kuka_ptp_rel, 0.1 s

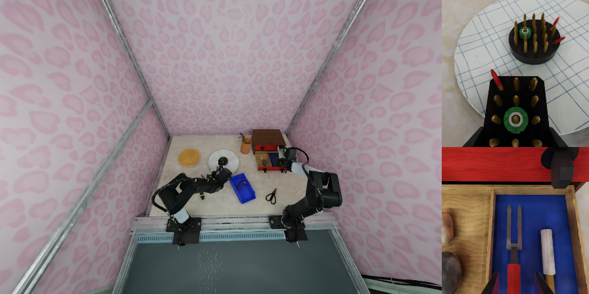R joints -8 90 46 -4 -5 -5, 400 -348 81, 67 -2 -74, -3 -100 0, 30. L joints -49 94 39 5 -35 -30, 313 91 62, 77 -2 -63, -7 -100 -5, 48. Camera -134 87 887, 64 -1 -77, -2 -100 -1

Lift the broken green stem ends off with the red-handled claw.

R: PTP_REL {A1 -0.06, A2 0.68, A3 0.28, A4 -0.02, A5 -0.09, A6 0.01}
R: GRIP(29.4)
L: GRIP(36.3)
